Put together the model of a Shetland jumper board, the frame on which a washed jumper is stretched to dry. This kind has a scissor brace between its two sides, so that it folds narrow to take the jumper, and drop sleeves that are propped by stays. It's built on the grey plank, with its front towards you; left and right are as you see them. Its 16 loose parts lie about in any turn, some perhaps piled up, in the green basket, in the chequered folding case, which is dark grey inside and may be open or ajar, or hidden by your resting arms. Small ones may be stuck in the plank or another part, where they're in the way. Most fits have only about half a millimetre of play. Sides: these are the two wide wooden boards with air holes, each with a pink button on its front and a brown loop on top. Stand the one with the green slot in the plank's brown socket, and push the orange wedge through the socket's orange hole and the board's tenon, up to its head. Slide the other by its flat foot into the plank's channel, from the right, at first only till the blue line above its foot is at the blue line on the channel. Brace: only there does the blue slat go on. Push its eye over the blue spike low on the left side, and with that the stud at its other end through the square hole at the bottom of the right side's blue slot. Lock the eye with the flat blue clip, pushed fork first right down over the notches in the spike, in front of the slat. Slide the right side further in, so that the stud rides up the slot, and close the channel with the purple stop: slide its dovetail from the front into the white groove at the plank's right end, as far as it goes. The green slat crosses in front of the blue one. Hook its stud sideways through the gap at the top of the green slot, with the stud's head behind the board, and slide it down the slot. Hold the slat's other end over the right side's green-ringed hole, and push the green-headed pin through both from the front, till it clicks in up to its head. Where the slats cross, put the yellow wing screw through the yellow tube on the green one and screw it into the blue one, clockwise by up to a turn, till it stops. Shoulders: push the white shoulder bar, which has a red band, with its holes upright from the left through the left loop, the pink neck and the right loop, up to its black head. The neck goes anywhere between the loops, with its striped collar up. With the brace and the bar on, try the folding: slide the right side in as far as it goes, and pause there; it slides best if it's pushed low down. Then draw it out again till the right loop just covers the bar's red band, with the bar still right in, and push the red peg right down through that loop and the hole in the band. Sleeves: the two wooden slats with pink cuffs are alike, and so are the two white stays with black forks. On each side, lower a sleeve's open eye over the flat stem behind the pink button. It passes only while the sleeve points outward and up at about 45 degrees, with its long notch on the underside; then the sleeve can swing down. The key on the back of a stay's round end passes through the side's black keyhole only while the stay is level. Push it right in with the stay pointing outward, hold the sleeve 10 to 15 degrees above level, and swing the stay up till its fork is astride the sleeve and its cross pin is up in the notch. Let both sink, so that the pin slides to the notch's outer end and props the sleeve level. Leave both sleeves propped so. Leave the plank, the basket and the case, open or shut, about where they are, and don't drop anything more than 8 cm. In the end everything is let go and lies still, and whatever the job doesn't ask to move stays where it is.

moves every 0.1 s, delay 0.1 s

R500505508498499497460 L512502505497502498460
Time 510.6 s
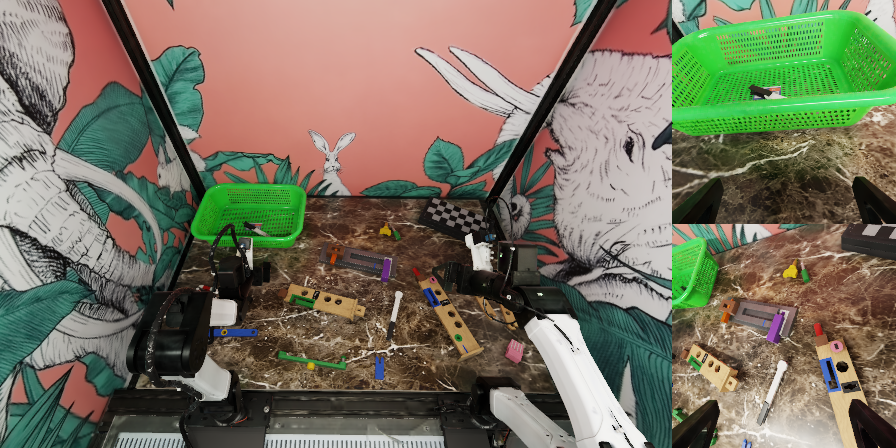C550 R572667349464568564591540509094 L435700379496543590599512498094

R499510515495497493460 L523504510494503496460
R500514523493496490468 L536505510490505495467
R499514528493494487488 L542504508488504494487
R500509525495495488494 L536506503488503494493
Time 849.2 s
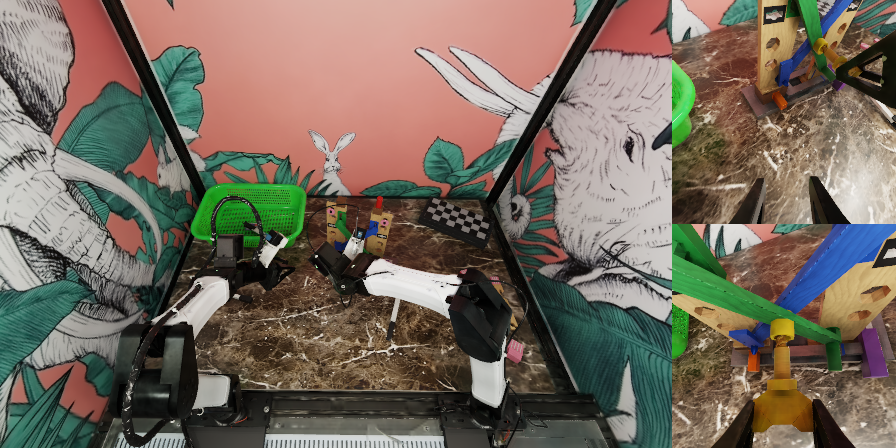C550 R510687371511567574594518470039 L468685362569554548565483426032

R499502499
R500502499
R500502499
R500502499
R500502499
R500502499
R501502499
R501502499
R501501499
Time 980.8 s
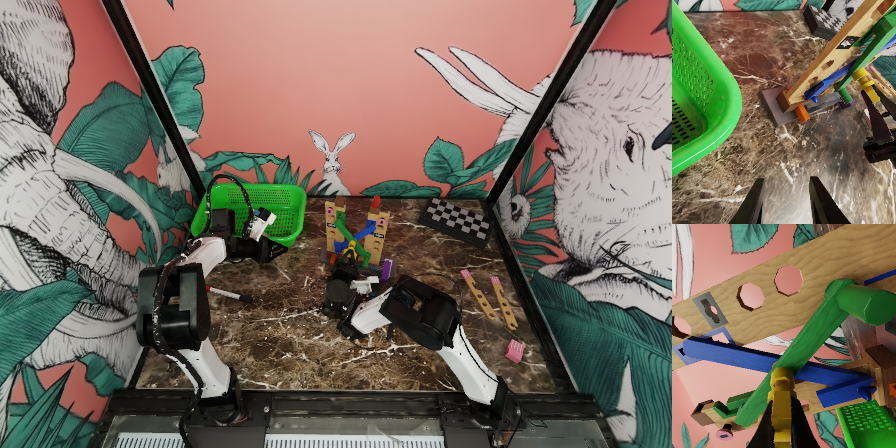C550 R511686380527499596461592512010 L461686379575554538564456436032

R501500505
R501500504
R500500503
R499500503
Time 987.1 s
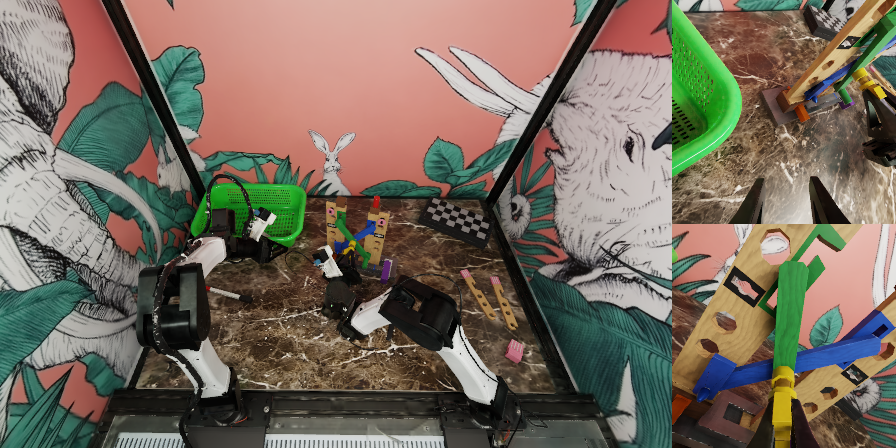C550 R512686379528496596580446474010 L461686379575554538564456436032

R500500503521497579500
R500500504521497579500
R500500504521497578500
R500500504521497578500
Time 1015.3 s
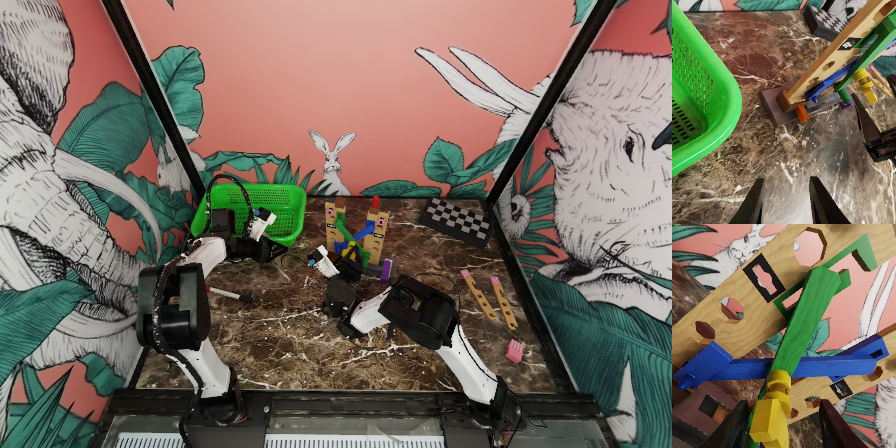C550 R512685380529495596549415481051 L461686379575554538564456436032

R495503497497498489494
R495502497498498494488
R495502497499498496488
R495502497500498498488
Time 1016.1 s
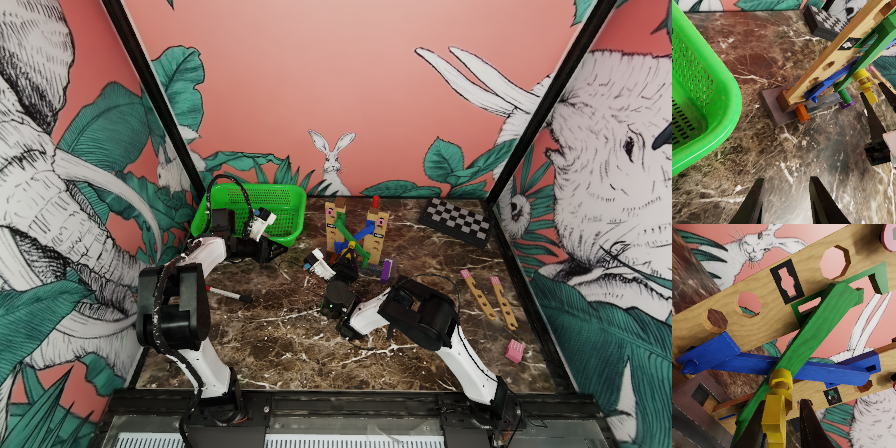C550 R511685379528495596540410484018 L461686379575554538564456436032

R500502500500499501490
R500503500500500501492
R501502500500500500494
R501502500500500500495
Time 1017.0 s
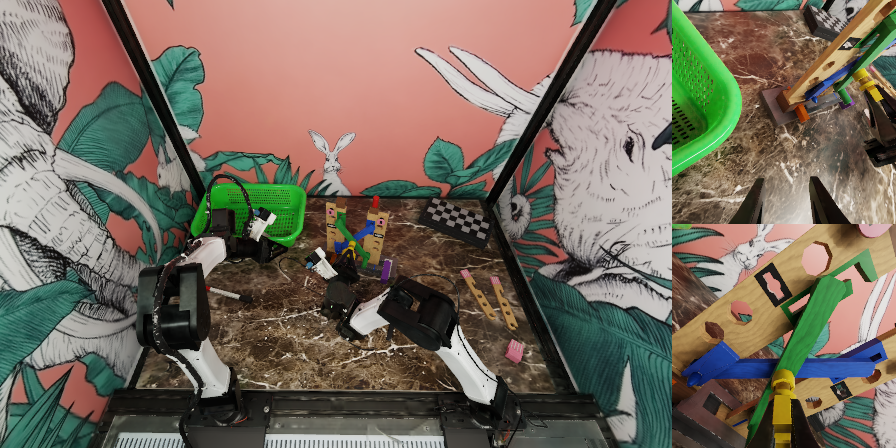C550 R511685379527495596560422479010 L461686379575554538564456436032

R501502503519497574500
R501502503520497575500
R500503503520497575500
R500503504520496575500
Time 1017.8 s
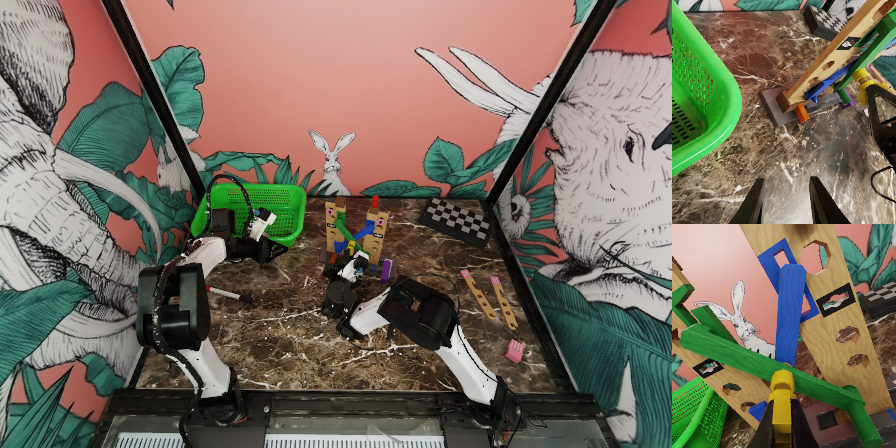C550 R511685379530496595571567480010 L461686379575554538564456436032

R498503504520496575500
R498502504520496575500
R498502504520495575500
R498502504521495575500
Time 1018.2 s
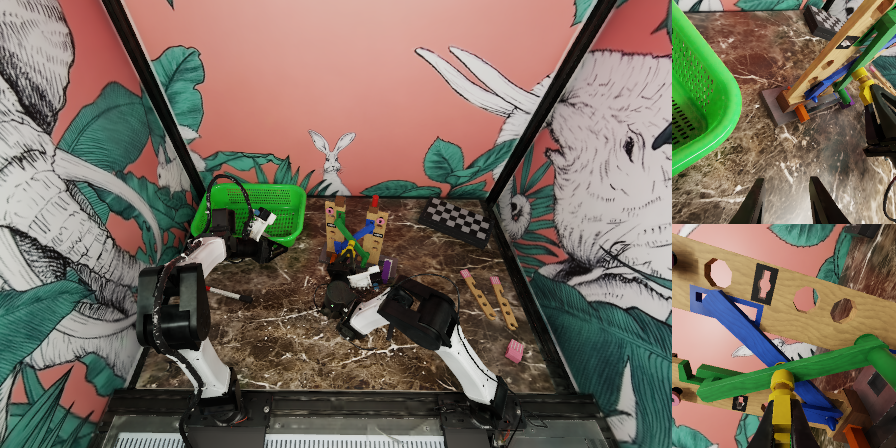C550 R511685379529498596515599498010 L461686379575554538564456436032

R498501504515496553500
R498500504509497532500
R498499504504498515500
R498499504502498506500
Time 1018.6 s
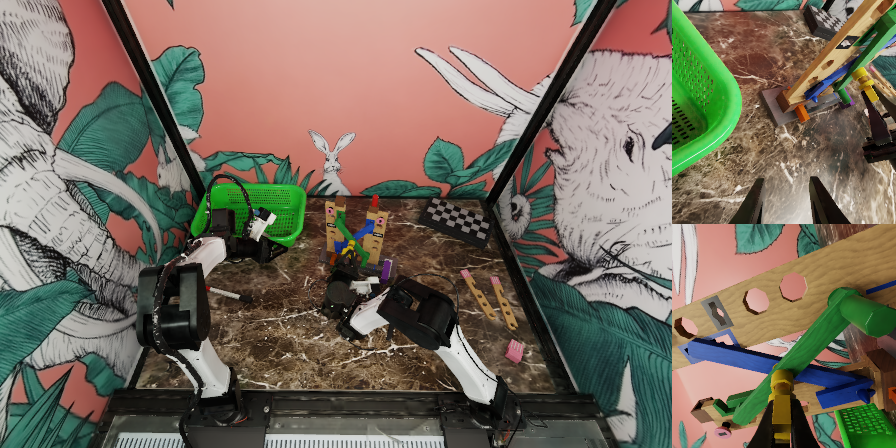C550 R511686379528498596463592513010 L461686379575554538564456436032

R498499504
R498499504
R497499503
R496499503
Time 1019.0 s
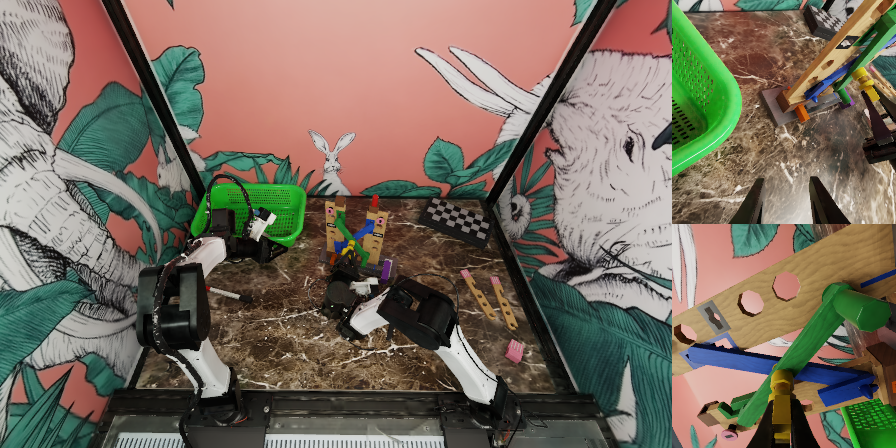C550 R511686379528498596459590514010 L461686379575554538564456436032

R496499503
R496499503
R497499502
R496499502
R497499502
R498500501500499499500
R500500501500500501500
R500500501500500501540
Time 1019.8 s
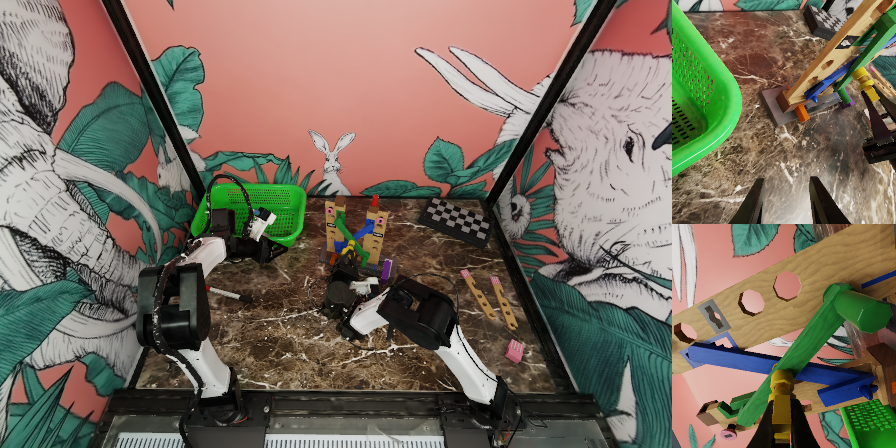C550 R511686379528498596460591514010 L461686379575554538564456436032

R500500500500500501540
R504500499500502502526
R509501497500505502500
R512501496500507503500
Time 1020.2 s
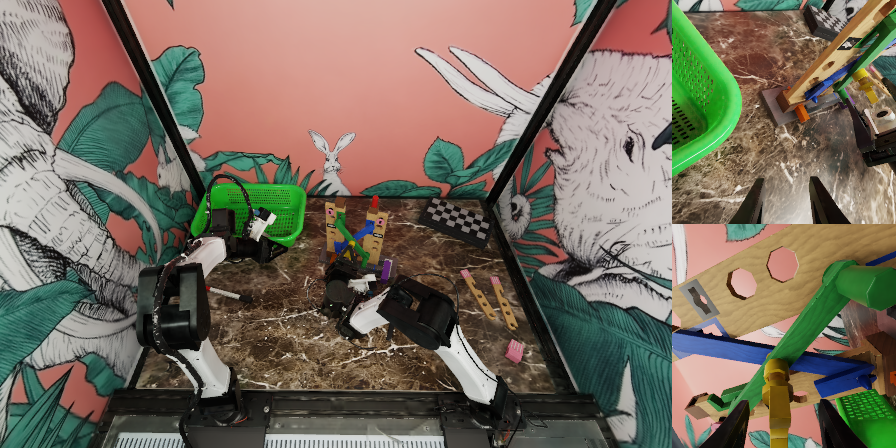C550 R508686381522497598461591511051 L461686379575554538564456436032

R513501496500508503500
R513501496500508503500
R512501496500507503500
R509501497494506481500
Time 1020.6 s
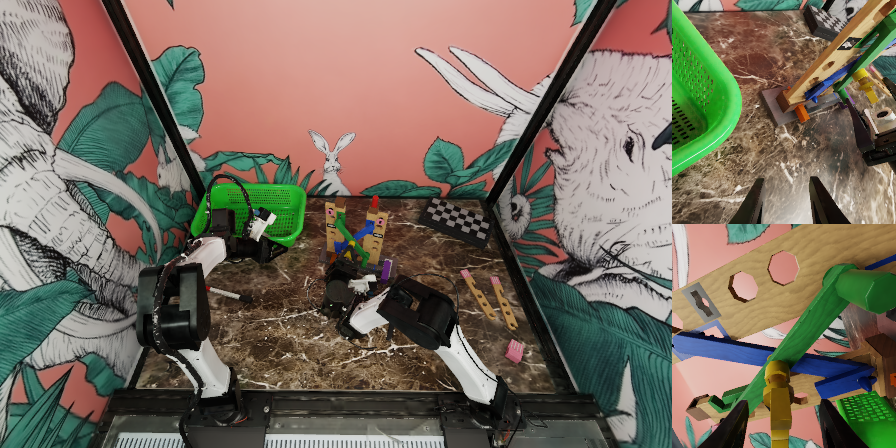C550 R509686380524498597460591512051 L461686379575554538564456436032

R506501497488505458500
R502501498483504439500
R501500498480504429500
R500501498478503424500
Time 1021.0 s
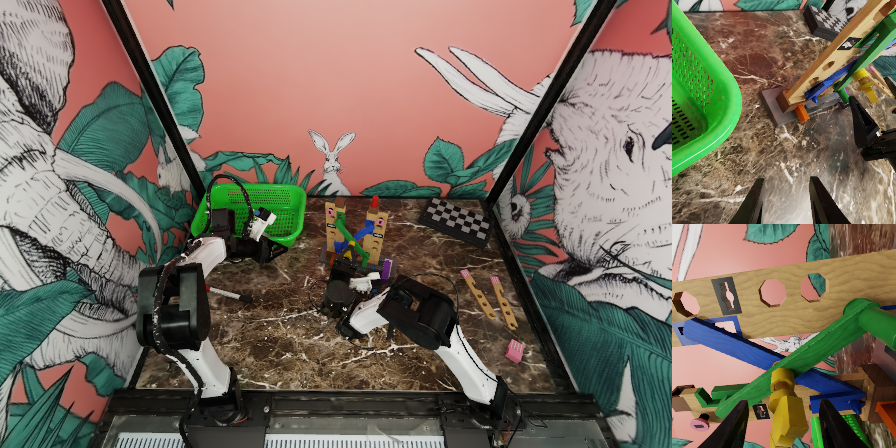C550 R511686380528498596494600504051 L461686379575554538564456436032

R499501498477503421500
R498501498477503419500
R498501498477503418500
R498501498477503418500
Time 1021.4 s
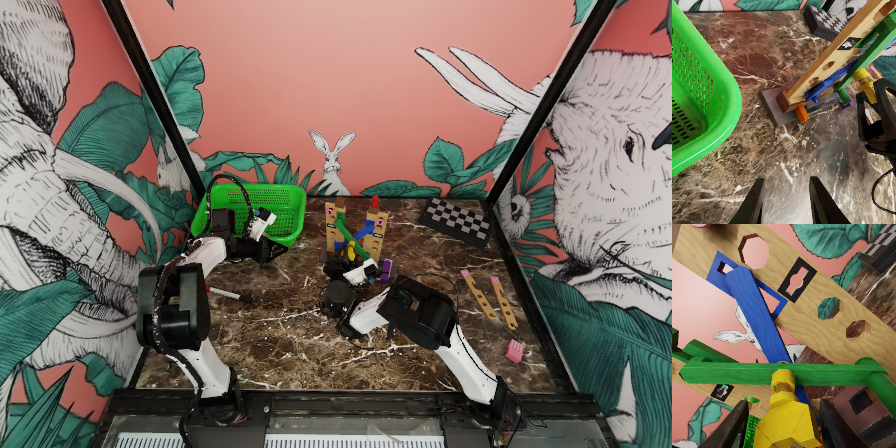C550 R511686380529497595568571482051 L461686379575554538564456436032

R498501498477503419500
R498500498477503419500
R498500498477503419500
R498500498477503419500
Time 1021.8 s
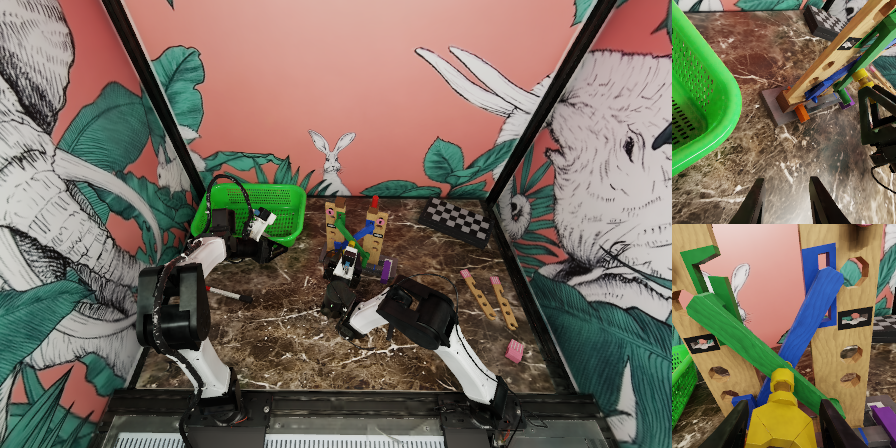C550 R511686380530496595595510471051 L461686379575554538564456436032

R498500498477503419500
R497499498477503420500
R497499498478502420500
R497499498484501442500
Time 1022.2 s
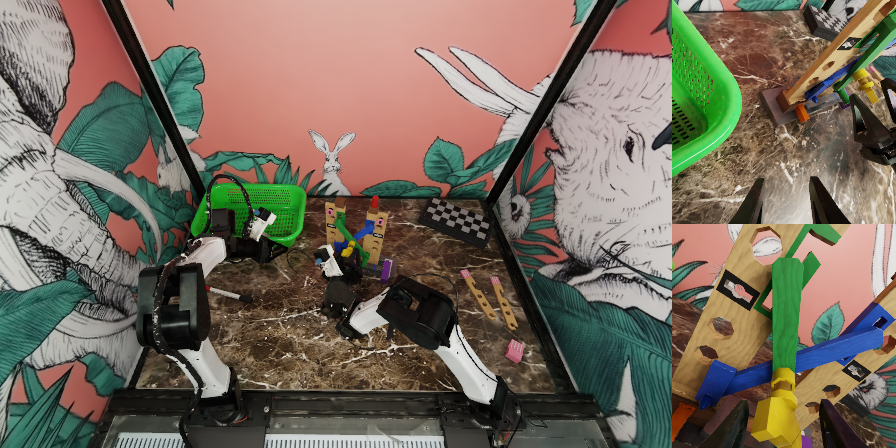C550 R511686380529495596572436475051 L461686379575554538564456436032

R497498498490500464500
R497498498495499481494
R497498498498499490494
R497498498499499495488
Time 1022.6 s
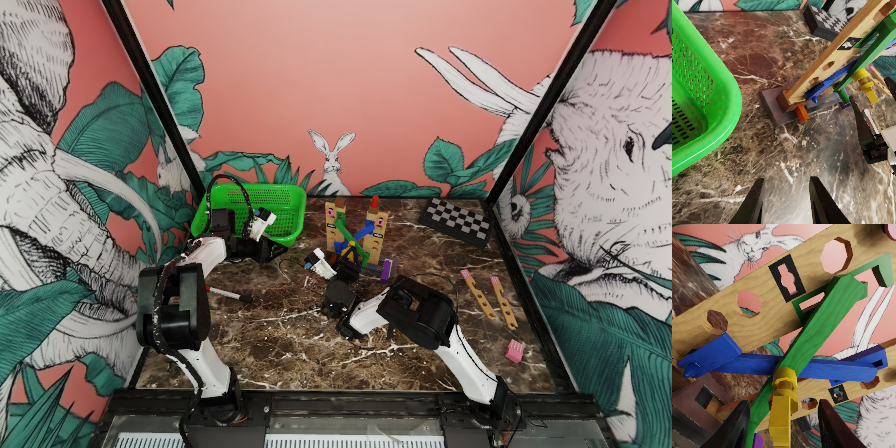C550 R511686380528495596541410483046 L461686379575554538564456436032

R497498498500499498488
R497498498500499500488
R497498498501499501488
R497498498501499502488
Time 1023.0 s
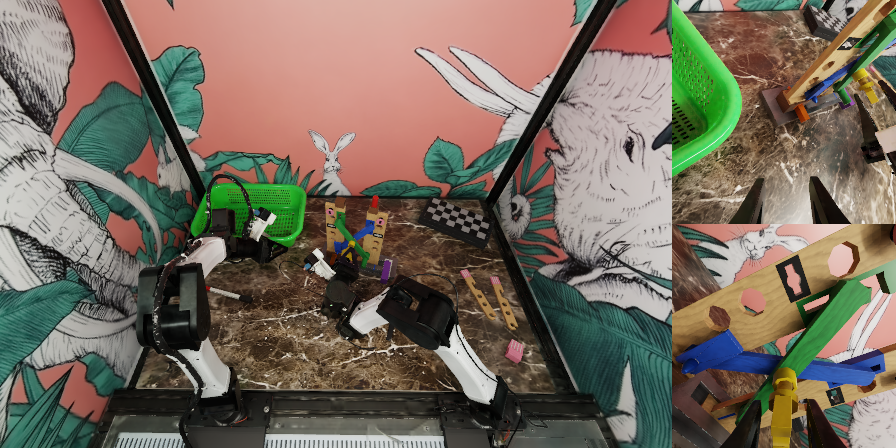C550 R511686380528495596538409484030 L461686379575554538564456436032

R498498498501499502488
R498499499500499501488
R499500499500499501490
R498501500499499500492
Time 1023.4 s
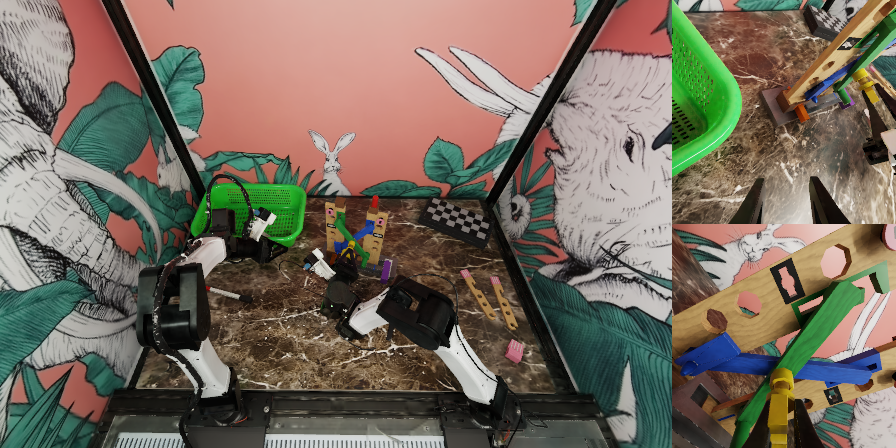C550 R511685379528495596540410483010 L461686379575554538564456436032

R499500500500499500494
R499500500500499500495
R499500500500499499495
R499500501505498521504
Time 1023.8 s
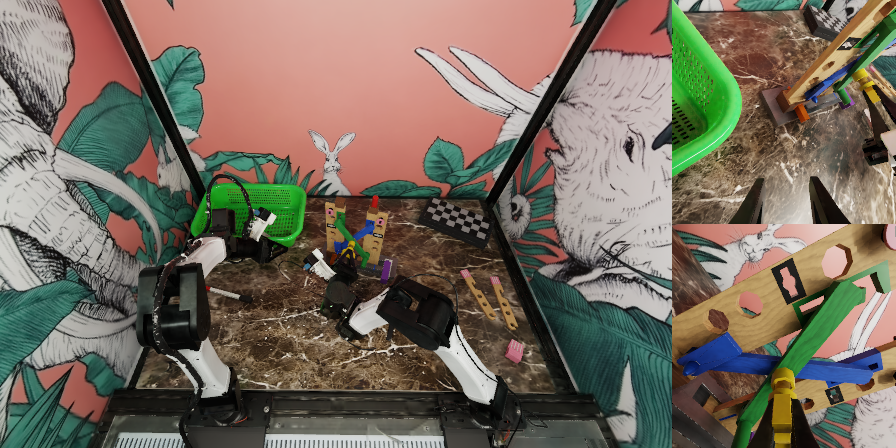C550 R511686379528495596541410483010 L461686379575554538564456436032

R500500502511497542500
R500500502516497560500
R500500502519496568500
R500500502520496573500
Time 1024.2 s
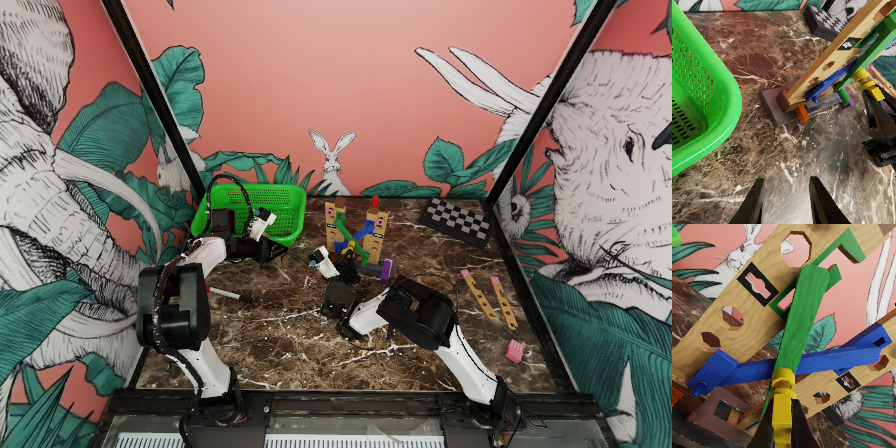C550 R511686379528495596571434475010 L461686379575554538564456436032

R500500503520496575500
R500500503521496577500
R500500503521496577500
R500500503521496576500
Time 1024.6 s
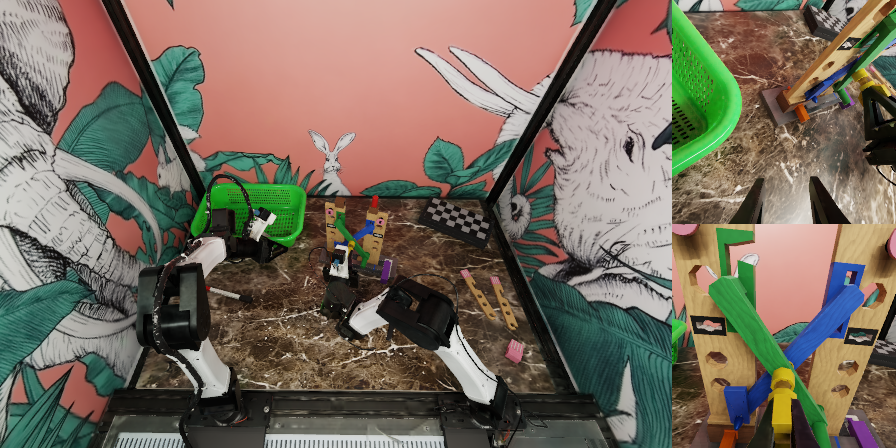C550 R511686379529496595595513471010 L461686379575554538564456436032

R500500504521496576500
R500500504521496577500
R500500504521496577500
R500500504521496577500
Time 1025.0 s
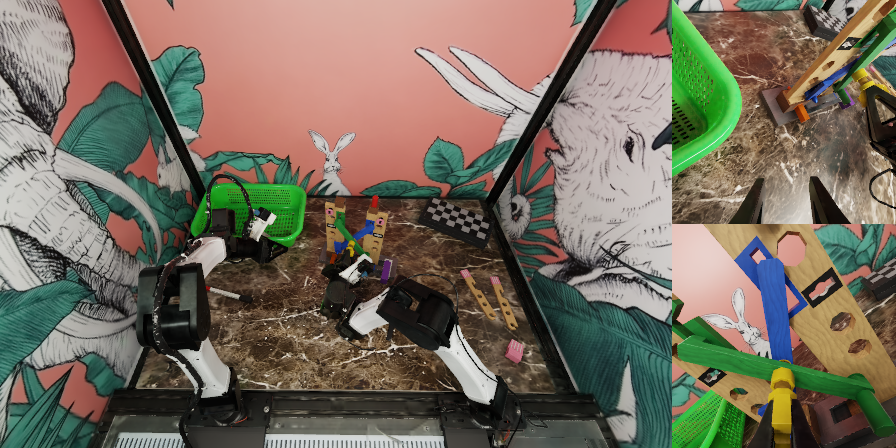C550 R511686379530497595558580485010 L461686379575554538564456436032

R500500504521496576500
R500500504521495576500
R500500505521496575500
R499500505515496554500
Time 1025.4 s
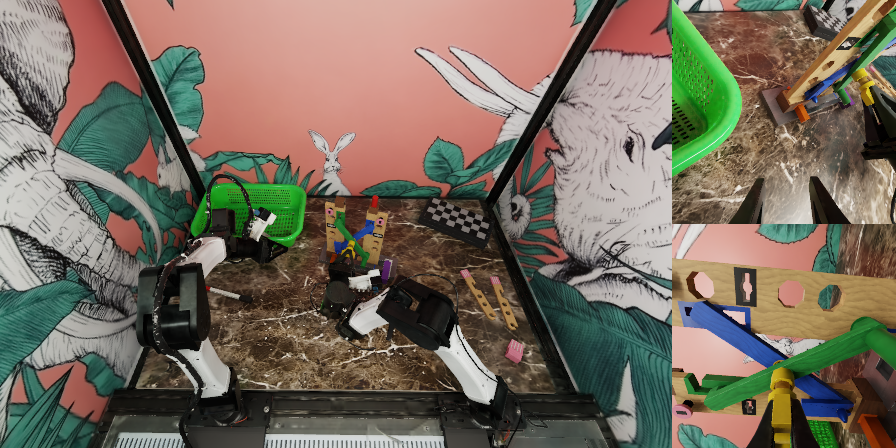C550 R511686379529498596497600503010 L461686379575554538564456436032

R499500505509497533500
R500499505504498515500
R500499505502499506500
R500499505
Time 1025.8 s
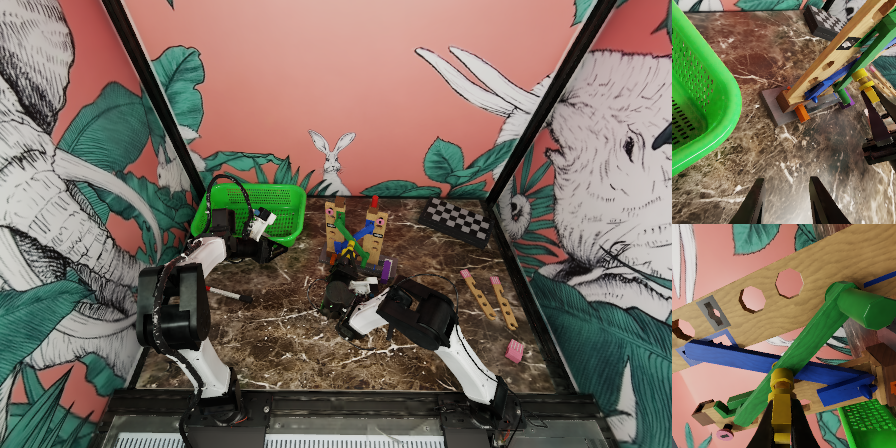C550 R510686379528498596461591514010 L461686379575554538564456436032

R499499504
R499499504
R498499503
R498499503
R498500502
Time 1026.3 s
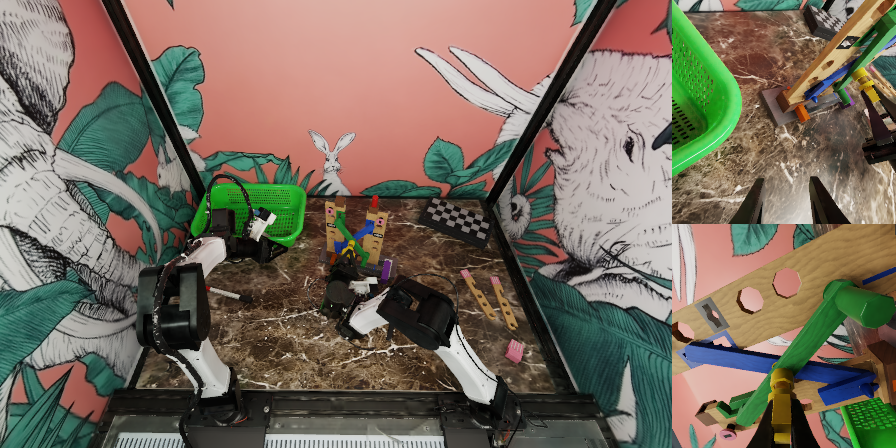C550 R510686380528498596459590514010 L461686379575554538564456436032

R498500502
R498500501
R498500501
R498500501
R498500501
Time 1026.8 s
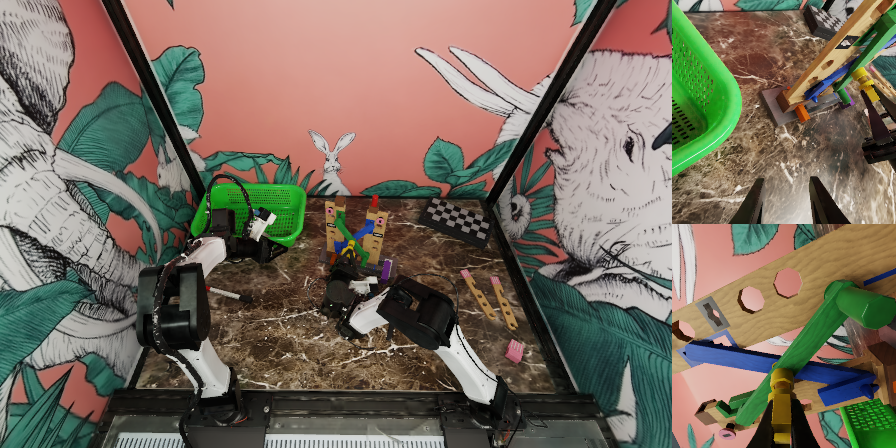C550 R510685380528498596460591514010 L461686379575554538564456436032

R498500501
R498500501
R498500501
R498500501
R499500501
R500500501500500500500
R500500501500500500540
R500500501500500500540
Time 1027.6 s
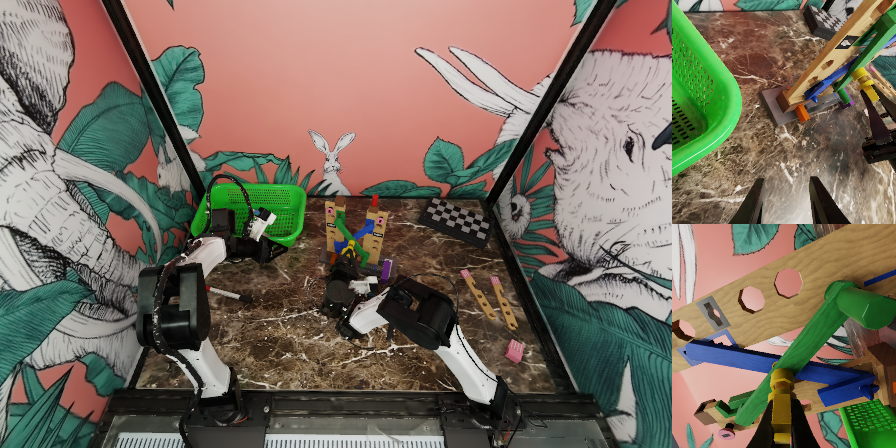C550 R509685380526498597461591513025 L461686379575554538564456436032

R505501499500503501526
R512503497499506501500
R513503496499507501500
R513503496499507501500
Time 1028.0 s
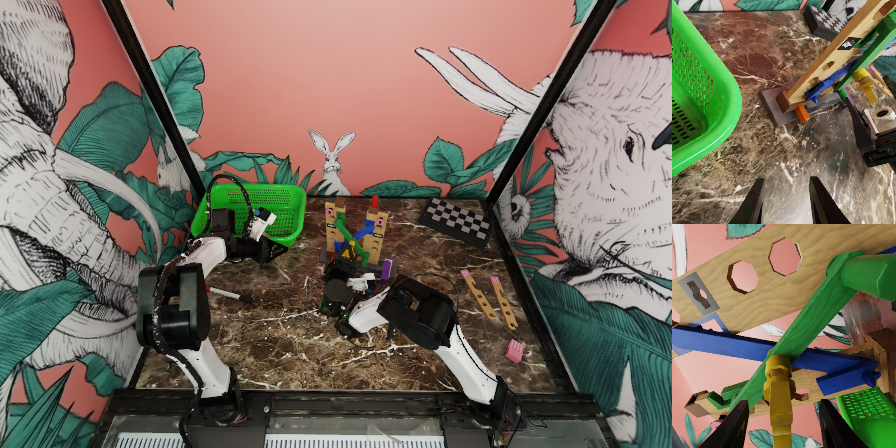C550 R507685381522497597461591512051 L461686379575554538564456436032

R511503496499506501500
R509502497499504501500
R505501497494503480500
R502500498488503458500
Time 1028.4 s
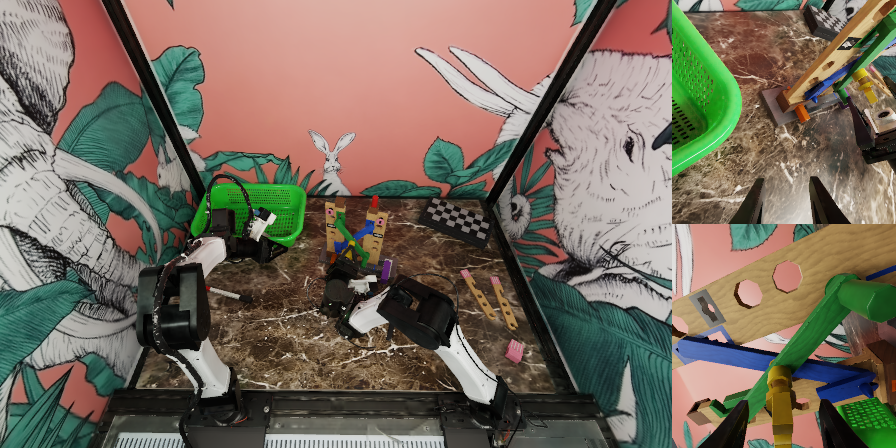C550 R510686380527498596464593512051 L461686379575554538564456436032

R500498499483503440500
R499497499481502430500
R498497499479502425500
R497497498479502423500
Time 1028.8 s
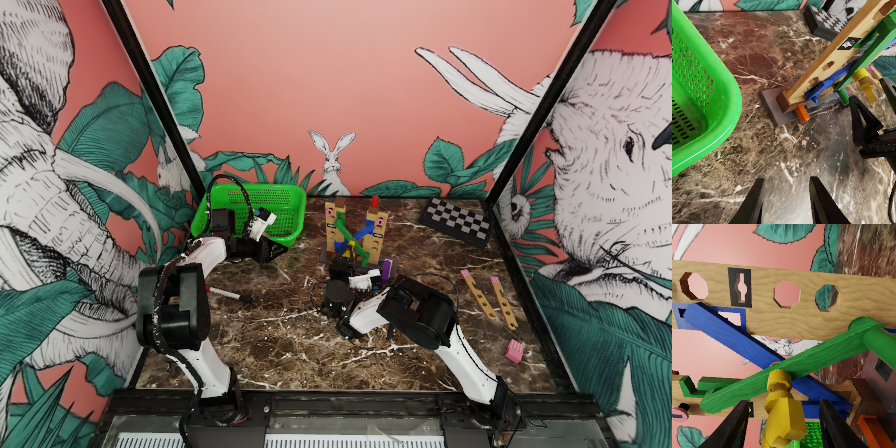C550 R511686380529498596514599498051 L461686379575554538564456436032

R497497498478502422500
R496497498478502421500
R497498498478502421500
R497498498478502421500
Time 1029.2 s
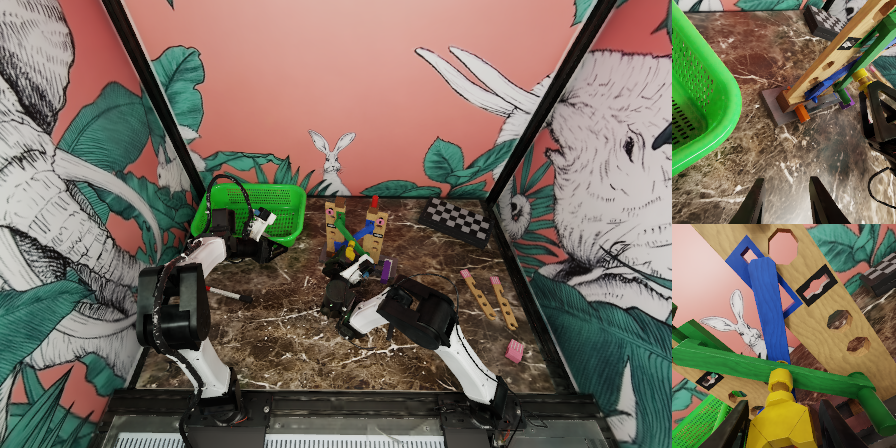C550 R511686380530497595576561478051 L461686379575554538564456436032

R497498498478502421500
R496498498478502421500
R496498498478502421500
R496498498478502422500
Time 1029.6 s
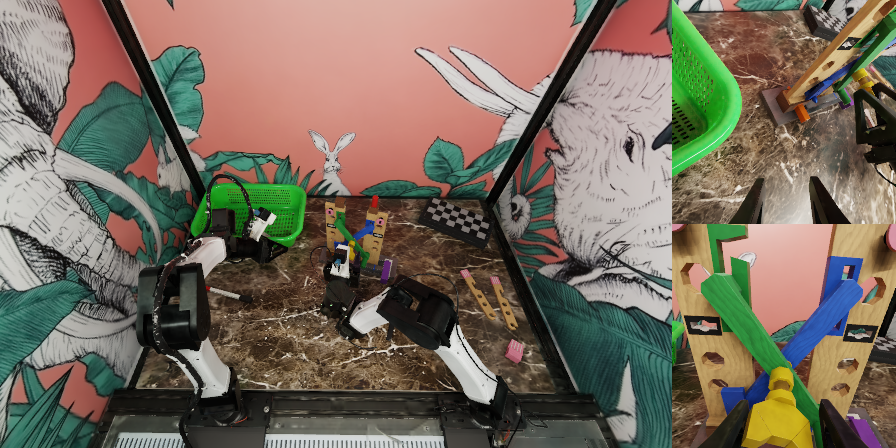C550 R511686380530496595594486470051 L461686379575554538564456436032

R496498498479501422500
R496498498479501422500
R496498498485500443500
R495496498491499466500
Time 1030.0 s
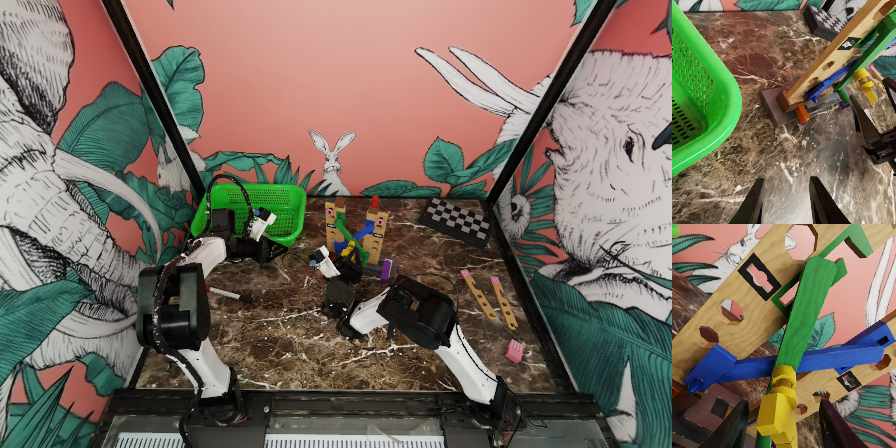C550 R512686380529495596557421479051 L461686379575554538564456436032

R495496498496499484494
R495496498499498493494
R495496498500498497488
R495496498501498500488
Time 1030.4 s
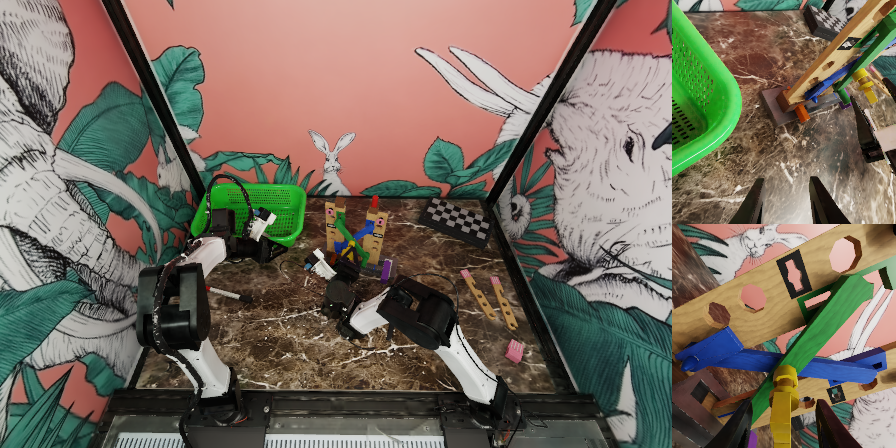C550 R512686380529495596538409484043 L461686379575554538564456436032

R495496498501498501488
R495496498501498502488
R495496498501498502488
R496496499501498502488
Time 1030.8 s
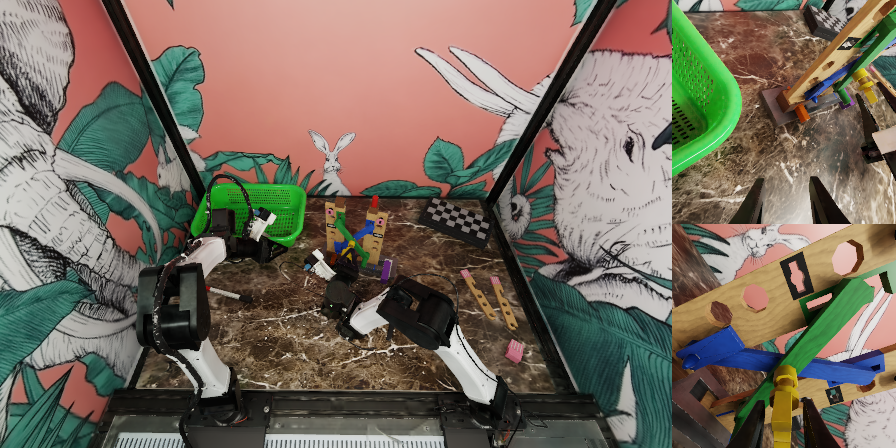C550 R511686379528495596536408485025 L461686379575554538564456436032

R498497500501499502488
R499497501501499502490
R500497501501500502492
R499499501500500501494
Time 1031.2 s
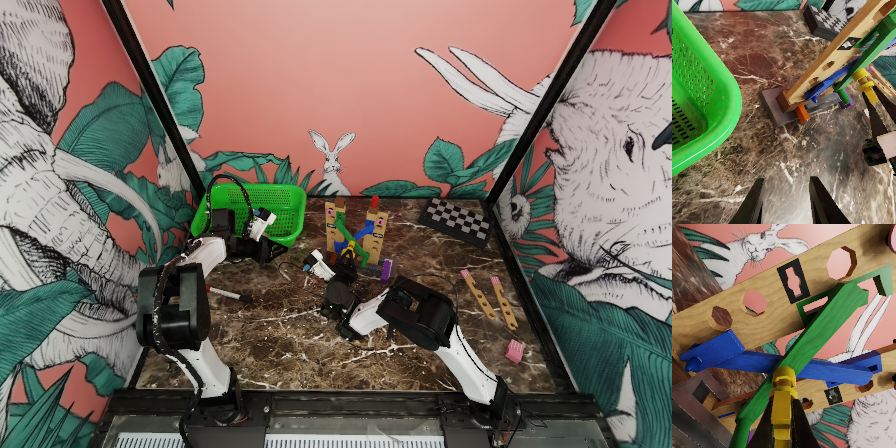C550 R511686379527495596538409484010 L461686379575554538564456436032

R499499501500500500495
R499500501500500500495
R499500501506499521504
R500499502512498543500
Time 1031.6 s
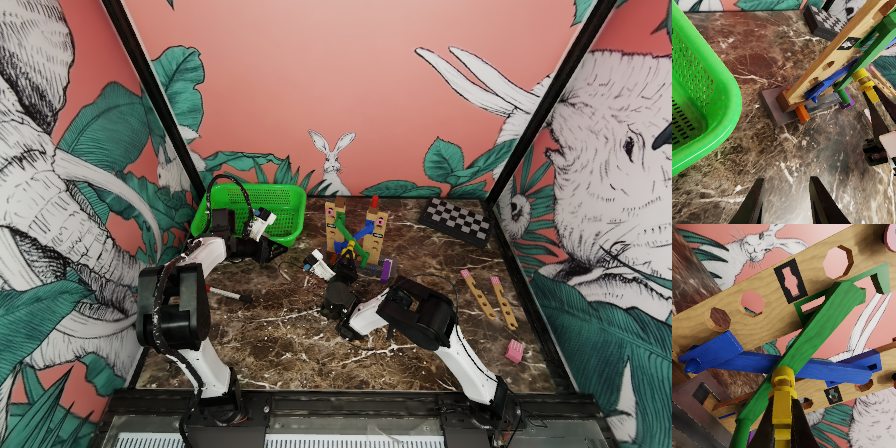C550 R511686379528495596542411483010 L461686379575554538564456436032

R500499503516497561500
R500500503519496570500
R500500503520496574500
R500500503521496576500
